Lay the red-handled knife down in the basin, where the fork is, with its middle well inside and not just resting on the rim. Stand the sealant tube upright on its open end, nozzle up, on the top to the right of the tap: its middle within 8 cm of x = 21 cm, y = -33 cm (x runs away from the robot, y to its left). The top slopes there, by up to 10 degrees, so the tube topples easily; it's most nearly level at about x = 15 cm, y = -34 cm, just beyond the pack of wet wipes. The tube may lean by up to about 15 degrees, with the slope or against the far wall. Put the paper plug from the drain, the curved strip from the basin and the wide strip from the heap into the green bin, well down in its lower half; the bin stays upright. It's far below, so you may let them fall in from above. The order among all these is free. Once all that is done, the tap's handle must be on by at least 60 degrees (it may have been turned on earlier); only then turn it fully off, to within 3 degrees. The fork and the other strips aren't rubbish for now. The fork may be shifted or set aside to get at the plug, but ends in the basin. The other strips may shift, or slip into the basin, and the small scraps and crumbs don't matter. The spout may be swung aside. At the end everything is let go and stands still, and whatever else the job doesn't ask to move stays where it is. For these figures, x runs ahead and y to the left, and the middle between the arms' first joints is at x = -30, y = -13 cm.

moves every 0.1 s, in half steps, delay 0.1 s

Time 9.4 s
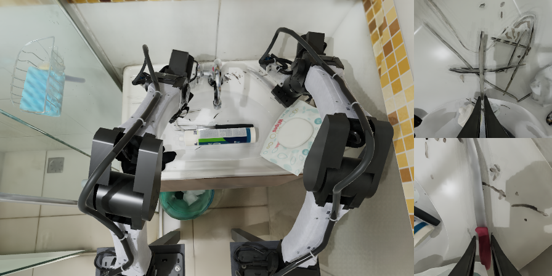C575 R555692336493597521571490570022 L474694325487597522560490579003

R500496500500500500494 L499522482493500497500
R500496500500502500494 L499522482493500497500
R500498500500502500494 L499522480493500497504
R499498502500502500504 L499522480493500497500
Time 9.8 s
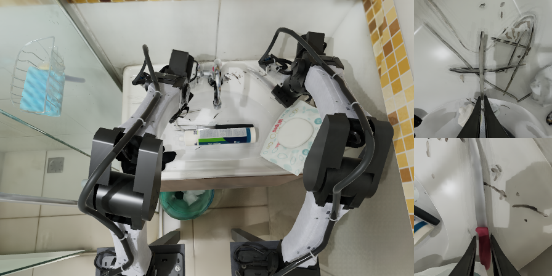C575 R555692336493597521570490570021 L474694325487597522560490579003

R500496500 L499522480493500497500
R500496500 L499522482493500497500
R499498502 L499522482492500499500
R501498503 L499522482492500499500
L499522482493500497500
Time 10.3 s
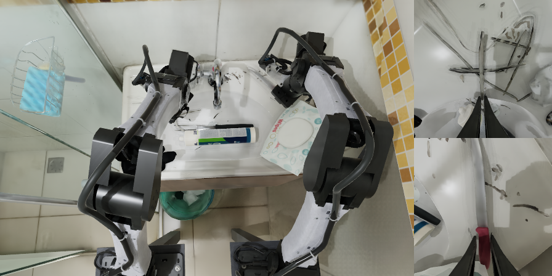C575 R555692336493598521571490570021 L474694325487597522560490579003

R501498503 L499522482493500497500
R502484505504488500500 L510516472492500499500
R501470509504476500500 L520508463492500499500
R502466516510462498500 L522496442497510503500
R502462527516450498500 L520484424501522507500
R493464527518440499500 L511470411504532512500
